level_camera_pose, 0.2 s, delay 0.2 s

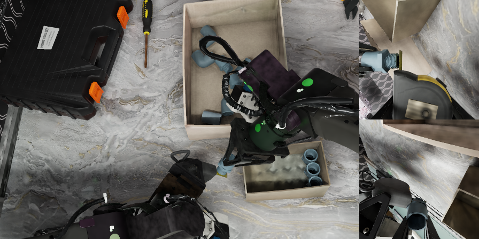R -11 735 202, -59 77 -24, 78 62 8, 22. L -100 757 178, 30 65 70, -54 72 -44, 67. Camera 868, -14 92 36, 99 15 0
R497684300441577476578562508022 L475689294530565570446572456067

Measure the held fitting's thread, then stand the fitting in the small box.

R498684301441578478578561509012 L469697291534575556475565428048
